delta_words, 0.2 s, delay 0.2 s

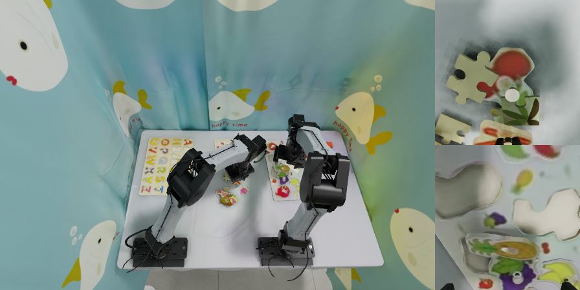R 285 862 433, 0 100 -2, 96 -1 -27, 76. L 80 894 380, -5 100 -5, 90 7 42, 8. Camera 930, 0 85 52, 100 0 0

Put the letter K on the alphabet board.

R tipaway 0 close 1 L left 1 up 27 away 3 tipaway 1 tipright 2 close 8
